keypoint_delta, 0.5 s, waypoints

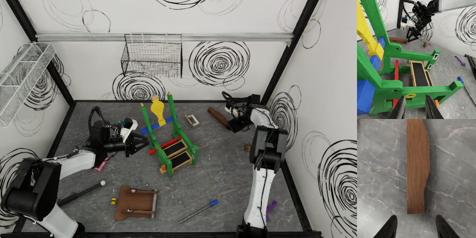R 294 856 670, -29 87 40, 81 0 59, 50. L -133 726 479, 93 24 29, 35 -27 -90, 28. Camera 897, 1 77 64, 100 -1 0

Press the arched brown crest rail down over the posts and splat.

R493522513503500503495500499 L500500500501499496498501504
